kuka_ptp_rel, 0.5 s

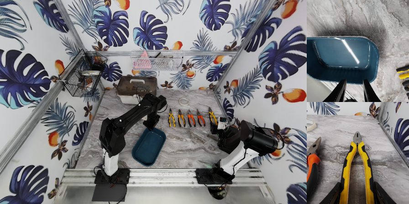R joints -31 111 18 69 -25 -14, 351 -432 21, 92 -5 -38, -4 -100 4, 51. L joints -40 113 106 -90 2 -100, 254 74 149, -12 5 -99, 85 -50 -13, 26. Camera -53 60 802, 62 0 -78, 0 -100 0

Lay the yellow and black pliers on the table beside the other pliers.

R: PTP_REL {A1 -0.20, A2 -0.02, A3 0.06, A4 -0.25, A5 -0.09, A6 0.03}
R: GRIP(8.9)
L: GRIP(25.5)
